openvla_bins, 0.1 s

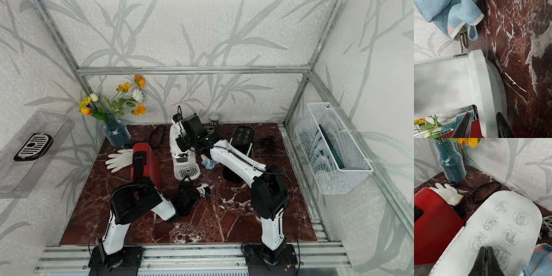R -117 0 848, -53 -8 85, 75 -51 42, 0. L -100 210 953, -2 -52 86, -3 86 51, 29. Camera 903, -1 -64 -77

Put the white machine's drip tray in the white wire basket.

128 128 128 128 128 128 0 128 128 128 129 128 128 74
